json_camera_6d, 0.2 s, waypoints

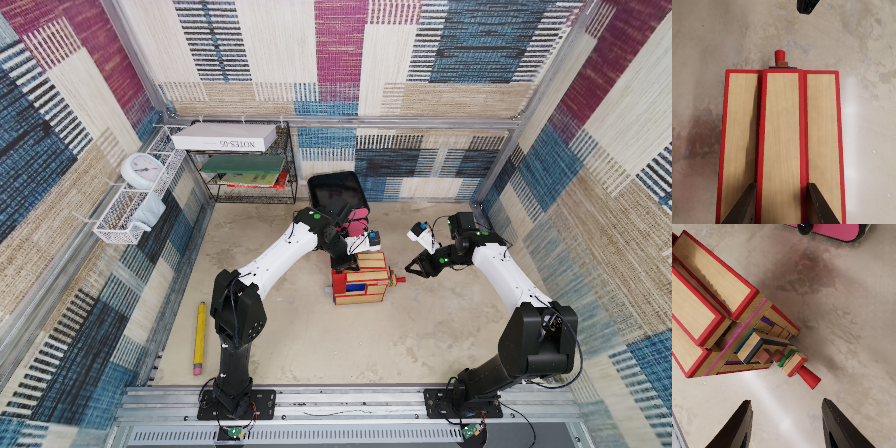R 233 125 867, -62 31 72, 64 -34 69, 50. L 57 115 842, 53 52 67, 7 76 -64, 31. Camera 911, 1 -63 -78
{"right": {"position": [0.233, 0.125, 0.867], "rotation": [-0.456, -0.890, -0.011, 0.639, -0.336, 0.691], "gripper": 0.050}, "left": {"position": [0.057, 0.115, 0.842], "rotation": [0.846, -0.387, -0.366, 0.071, 0.763, -0.643], "gripper": 0.031}}

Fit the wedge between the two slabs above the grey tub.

{"right": {"position": [0.233, 0.125, 0.867], "rotation": [-0.455, -0.890, -0.012, 0.637, -0.335, 0.694], "gripper": 0.050}, "left": {"position": [0.061, 0.118, 0.848], "rotation": [0.844, -0.386, -0.372, 0.074, 0.771, -0.632], "gripper": 0.000}}
